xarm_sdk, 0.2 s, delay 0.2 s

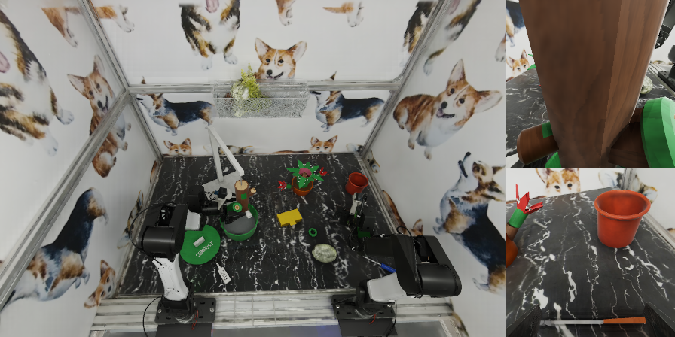R 353 -351 68, 87 -19 -46, -23 -97 -3, 95. L 340 112 133, 12 -99 -7, -99 -12 0, 76. Camera -129 70 893, 66 -1 -75, -2 -100 -1
right.set_servo_cartesian([352.6, -350.7, 67.7, -175.8, -62.3, -17.0])
right.set_gripper_position(850)
left.set_servo_cartesian([340.5, 112.4, 133.3, 176.3, -86.0, -79.2])
left.set_gripper_position(682)

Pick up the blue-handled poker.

right.set_servo_cartesian([339.3, -346.8, 55.3, -181.0, -56.8, -7.5])
right.set_gripper_position(771)
left.set_servo_cartesian([340.7, 112.4, 133.3, 176.5, -86.1, -79.4])
left.set_gripper_position(593)
